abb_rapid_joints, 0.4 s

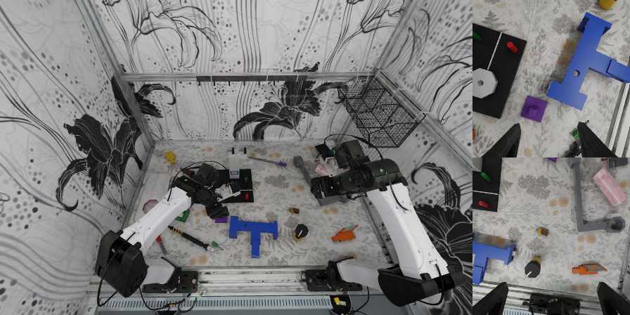R joints 13 72 91 -88 2 5, 232 -256 289, 38 5 -93, 14 -99 0, 95. L joints -29 78 63 -56 23 38, 229 109 161, 10 -47 -88, -95 -31 5, 58. Camera -129 58 895, 64 0 -77, -1 -100 -1
T_ROB_R: MoveAbsJ [13.4,72.2,91.4,-87.8,1.8,5.2], vmax, fine, tool0;
T_ROB_R: g_MoveTo 95.0;
T_ROB_L: MoveAbsJ [-29.3,77.9,63.2,-56.0,22.9,37.8], vmax, fine, tool0;
T_ROB_L: g_MoveTo 58.1;

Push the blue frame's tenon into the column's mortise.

T_ROB_L: MoveAbsJ [-34.6,81.9,53.9,-41.9,31.6,50.5], vmax, fine, tool0;
T_ROB_L: g_MoveTo 58.6;
